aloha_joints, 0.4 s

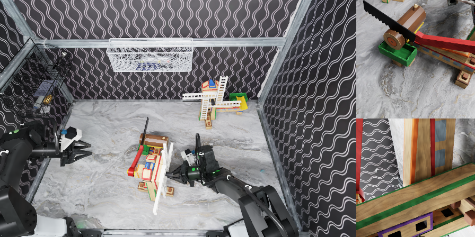R joints 23 79 30 7 -56 59, 223 -64 117, 5 92 -38, -15 -37 -92, 0. L joints 27 83 71 -78 59 89, 278 252 234, 30 -80 -52, -93 -36 2, 33. Camera -101 -108 914, 62 1 -79, 1 -100 -1
[0.465, 1.449, 1.243, -1.359, 1.038, 1.555, 0.35, 0.393, 1.387, 0.517, 0.122, -0.981, 1.022, 0.00]

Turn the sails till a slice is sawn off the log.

[0.465, 1.449, 1.243, -1.359, 1.038, 1.555, 0.35, 0.564, 1.264, 0.321, 0.372, -0.766, 1.279, 0.00]
